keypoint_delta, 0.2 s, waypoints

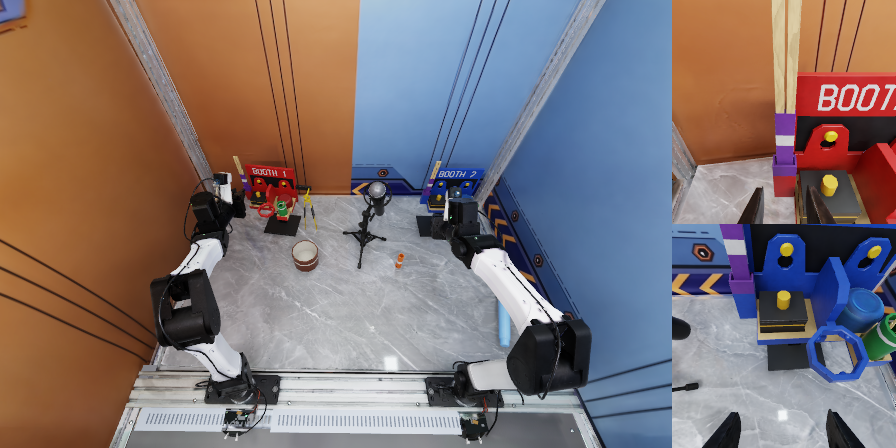R 334 664 544, 15 58 80, 99 -8 -12, 55. L -322 638 648, 15 17 97, 99 0 -15, 27. Camera 892, 0 78 63, 100 1 0

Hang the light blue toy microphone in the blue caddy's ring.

R537499461502544461510540455 L499501501505499499496499500
